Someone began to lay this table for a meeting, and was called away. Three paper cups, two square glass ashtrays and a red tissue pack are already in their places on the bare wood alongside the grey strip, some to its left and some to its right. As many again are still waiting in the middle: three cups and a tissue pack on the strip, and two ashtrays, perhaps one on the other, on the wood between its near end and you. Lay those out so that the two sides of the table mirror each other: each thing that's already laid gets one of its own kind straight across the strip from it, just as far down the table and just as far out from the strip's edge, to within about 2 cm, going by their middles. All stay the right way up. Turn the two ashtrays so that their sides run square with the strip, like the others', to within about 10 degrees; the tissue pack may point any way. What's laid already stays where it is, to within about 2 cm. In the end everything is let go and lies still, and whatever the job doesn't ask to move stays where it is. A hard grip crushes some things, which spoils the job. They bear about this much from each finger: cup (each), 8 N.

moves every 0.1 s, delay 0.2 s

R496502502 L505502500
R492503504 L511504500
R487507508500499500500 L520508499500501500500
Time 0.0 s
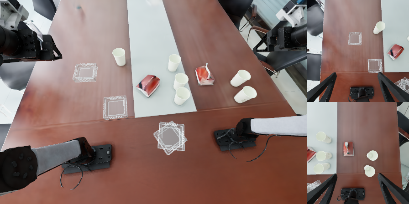C564 R614576351493588546599501512095 L420574326495588548599500512095

R481509511 L527509498501502500500
R478511514501499500500 L530509496502503500500
R477512516502499500500 L530508497503503500500
R477512518503499500500 L530509498503503501500
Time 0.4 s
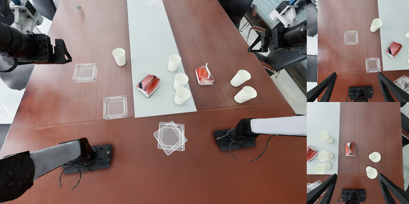C564 R608579353491588546599501516095 L429578326498588547600499505095

R477511519504498500500 L530509499503503501500
R477510520504498501500 L529509500503503500500
R477510520504498501500 L528509500503503500500
R476510520504498501500 L528509501503503500500
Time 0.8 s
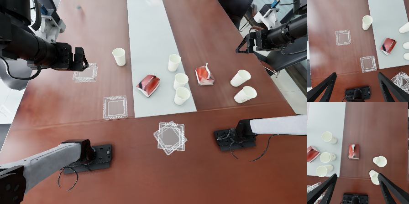C564 R600583357489588547598501521095 L440582325502588548600499496095

R475511519504498500500 L529509502503503500500
R475511519504498500500 L529509503503503500500
R475510520504498500500 L529509505503503500500
R476510520504498501500 L528510507503503500500
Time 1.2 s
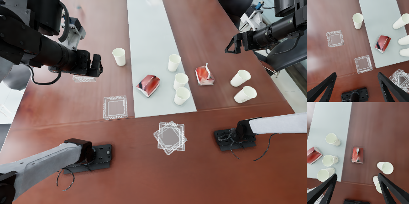C564 R591587362486587548596501526095 L452586325507588548599499488095

R475510520504498501500 L528511509503503500500
R475510519504498501500 L528513511503503500500
R474510519504497501500 L529514513502504500500
R474511519504497501500 L529513515503504500500
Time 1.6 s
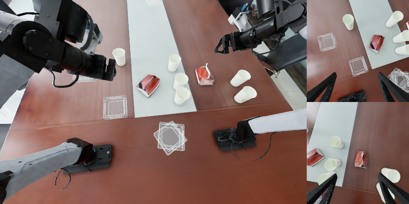C564 R583590367483585549595501531095 L462589327511587549598499480095

R474511519503497501500 L529512517503504500500
R474512519503497501500 L529513518503505500500
R474511519504497501500 L529512519503505500500
R474510519504497501500 L528513520503505500500
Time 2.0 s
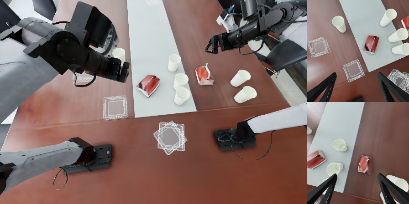C564 R575595371480585550593501536095 L472594331515586548596499472095

R473510519504497501500 L528512521503506500500
R473511519504497501500 L527512522503506500500
R473511519504497501500 L528511523503507500500
R473508520505497502500 L529511523503508500500
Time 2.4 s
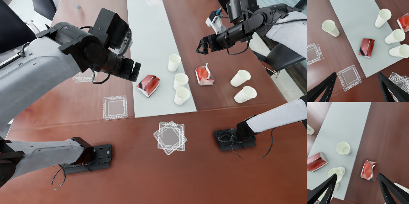C564 R567599376477584550591501541095 L481599336517586548594499467095

R473508520505497502500 L530509523504509499500
R472508520506496502500 L530509523504510498500
R472507521506496502500 L530510523504510497500
R471506521506496503500 L529513521504510497500
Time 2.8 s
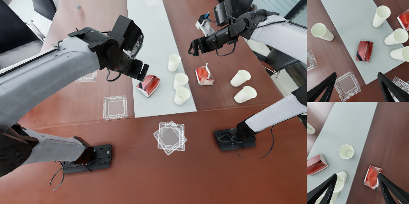C564 R559605380475583549589501545095 L488606342519586547592501461095

R471507521506496503500 L529516520504510497500
R471507521506495503500 L527519517504511497500
R471507520506495503500 L524524515504511498500
R473505518506495503500 L520529511503511498500
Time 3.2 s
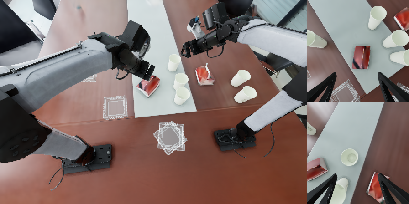C564 R552611384472582550588501548095 L495611349524585547589500453095

R476505517506495503500 L517532509502510499500
R479503515506495503500 L514528507502509499500
R481502513505496503500 L512522506502508498500
R483503511504496502500 L509519504502507498500
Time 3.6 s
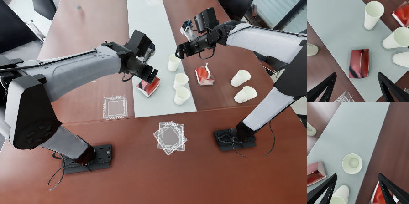C564 R546616388470581551586500551095 L499621351528585545584501446095

R483505510504496502500 L508517503502506498500
R486502508503497502500 L506514501501504499500
R488502507503497502500 L505513501500503499500
R490502506503498502500 L504512500
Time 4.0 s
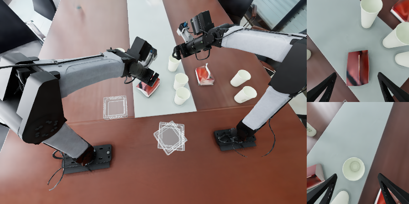C564 R543619390468580552585500553095 L501626352531583545582501442095

R490504505502498501500 L503514500
R491506504 L502514499
R492509502 L502514499
R493508502 L502513499
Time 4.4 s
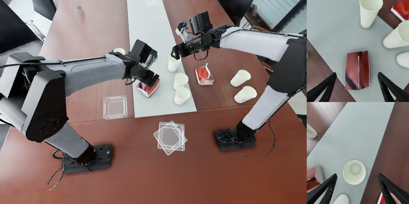C564 R542619391467578553585500553095 L502629353532583546581500442095

R494508502 L502513498
R495507502 L502512498
R496508501 L502509498
R496507500 L501506498
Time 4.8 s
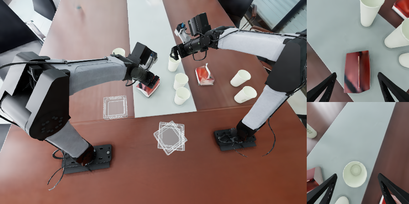C564 R541620391467578553585500553095 L502631353532583546581500442095

R496507500 L501506498
R496507499 L501506498
R497507499 L501506497
R497506499 L501506497
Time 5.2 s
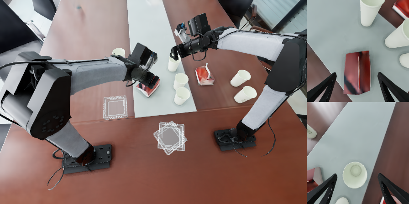C564 R541620392466578553585500553095 L502631353533583546581500442095

R498503499 L500504498
L500502499
hold
hold
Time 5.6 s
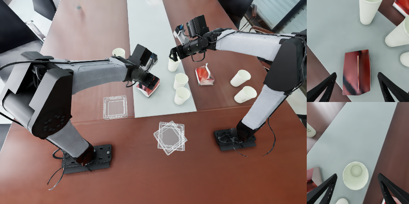C564 R540622391467578552584500554095 L502633352533583544581500441095

hold
R498502499501500501500
R496505498
R496511498 L501512500
R497513500 L502525500
R498519502 L501534500
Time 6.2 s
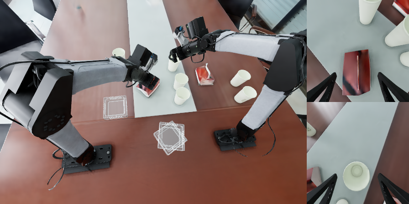C564 R540624390466578552583500555095 L502633352533583545581500441095

R499523503 L501536501
R499520503 L502524504503499499500
R499513503 L504513507504499498500
R499504504 L504503507504499498500
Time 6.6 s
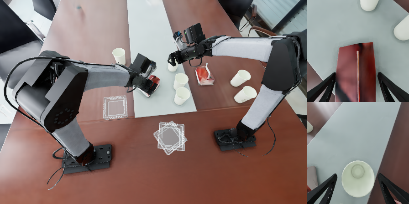C564 R540632390466579552583500555095 L501646350531585542581500441095

R499499504 L504498507504499498500
R499499503 L502498504
L501499502
hold
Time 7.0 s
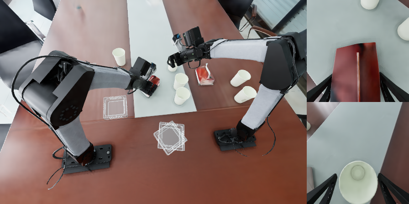C564 R539632391465577553583500555095 L502647352533583544581500441095

R501502500 L500500501
R501502500
R500502500
R500501500500500500481 L500501500
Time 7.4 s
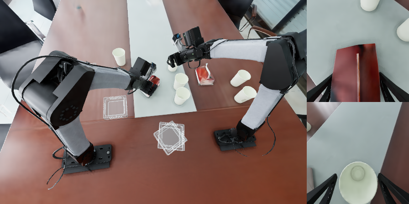C564 R539633391465577553583500555095 L503647352533583545580500441095

R500501500500500500481
R500500500500500501482 L499501500500499500476
R500500500500500500492 L499501500499499500476
R500500500500500500495 L499502500499499500487
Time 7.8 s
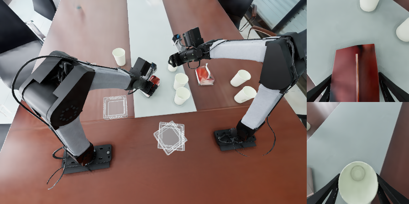C564 R539633391465577553583500555073 L503647352533583545580500441085

L500501500499500500492
L499501500499500500492
L499501500500500500492
R500493501 L498493498
R499485502 L497486496
R497476505 L492477490
R494466509 L488467483
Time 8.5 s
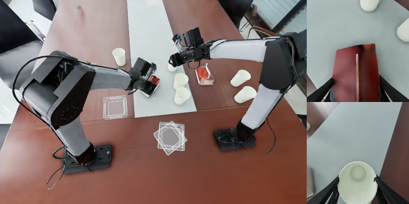C564 R539633391465578553584500555069 L503647352533583545581500441079

R493467510 L487466482
R495476508 L489469485
R499491502 L493481490
R501499499497500498500 L495490493
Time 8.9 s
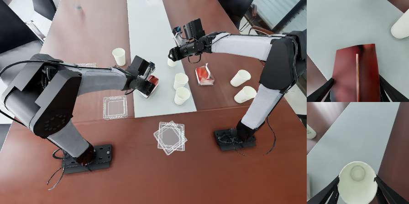C564 R537623394464575555584500555069 L500640348533583545581500441079

L497492496
R500496500 L499490499
R499493502 L500489500
R499493502 L500489500
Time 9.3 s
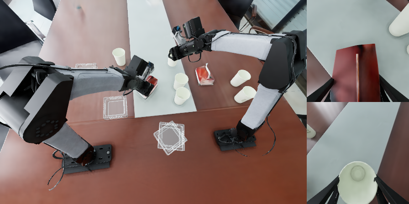C564 R537625393466578552584500555069 L499640346532584544581500441079

R499493502 L500491500
R500497501 L500496500
hold
L500502500
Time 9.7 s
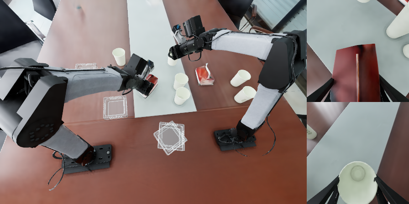C564 R537623394465578553584500555069 L499637346533582546581500441079

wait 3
R500498501 L499499501
R501497501 L498498501
R503497502 L491495502
R505497503 L485492504500499500490
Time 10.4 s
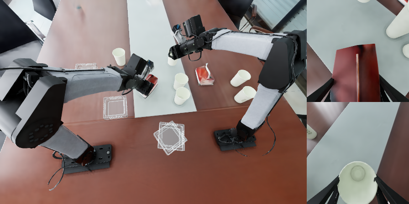C564 R537623394465578553584500555069 L498637346533583545581500441079

R512496507 L475489507500497500490
R520494511 L470488507500497500490
R527495515 L467490506500497500490
R530496516 L467493504500498500490
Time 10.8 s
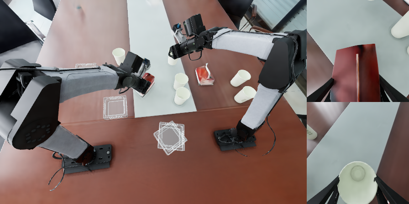C564 R539622395465578553584500555069 L492635348530583547583501445079

R528496515501499500500 L467495503500499500490
R526495514 L468494503500499499490
R525496514 L468494504500499499490
R525496515 L469494504500499499490
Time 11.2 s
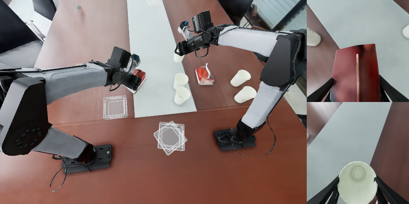C564 R549622401467578553585501552069 L479633351527583549587501450079

R525498515 L469496504500499499490
R525502515500498499500 L469497504500499499490
R526507514 L469500504500500499490
R525509513 L470502504500500499490
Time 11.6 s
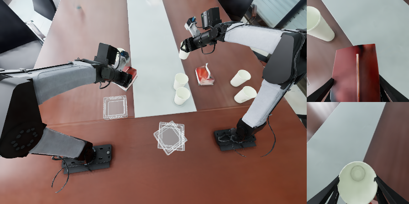C564 R557620406467577555586500552069 L468632353524583550589501455079

R524511512 L472507504500500499490
R522512511 L474511504500500499490
R516513509 L479516504500500499490
R512512508501498500500 L485519505501500499490
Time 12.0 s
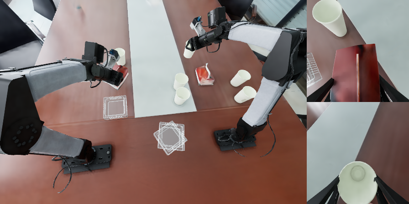C564 R566623411468578554586500551069 L456633355521583551592501460079

R508511507 L491522505
R506511507502498501500 L495521505501501498490
R505515505 L498519506
R505518502 L500516507502502498490
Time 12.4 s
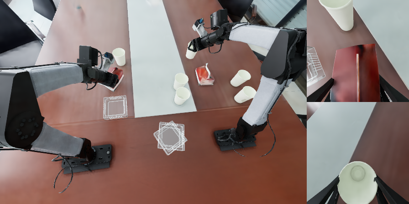C564 R569625413468577554586500551069 L451639354520584550593501462079

R503518500 L501513506502502498490
R502517498 L501511505502502498490
R502516498 L501511504
R502516498 L502512504
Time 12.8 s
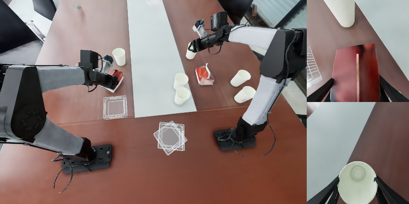C564 R570628414467577555586500551069 L450643355520584551593501462079

R502515498 L502511503
R502515498 L502510503
R502515497 L502510503
R503514497 L502509502
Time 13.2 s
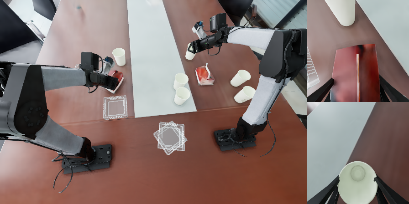C564 R570630415467577555586500552069 L450645356520583552593501462079

R503513497 L502508502
R503511497 L502506501
R503510497 L502505502
R502510497 L502505501
